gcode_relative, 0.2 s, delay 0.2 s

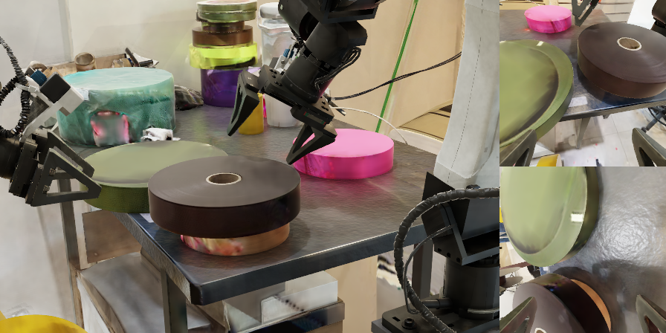R 322 -278 86, 38 42 -82, -18 -84 -51, 94. L 358 -41 67, -20 -88 -43, -98 20 6, 94. Camera -459 160 350, 84 -44 -32, -48 -88 -3

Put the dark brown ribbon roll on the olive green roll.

T1 G91 G1 X-27.0 Y1.0 Z-3.2 A-2.6 B-0.3 C-3.0 S94.0
T2 G91 G1 X-16.0 Y-10.0 Z-3.2 A-1.0 B0.0 C-2.0 S94.0
